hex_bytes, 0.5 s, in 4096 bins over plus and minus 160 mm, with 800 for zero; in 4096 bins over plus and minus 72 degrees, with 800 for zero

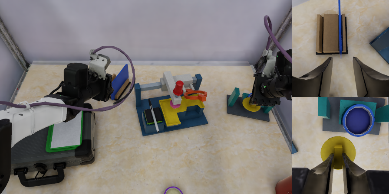R 394 574 427, 10 81 58, 99 -1 -17, 12. L -137 598 499, 39 45 80, 90 -1 -44, 34. Camera 719, 1 79 61, 100 -2 0

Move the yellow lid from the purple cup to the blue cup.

91395A9C87C47F584DFFF8008008008008008009A8
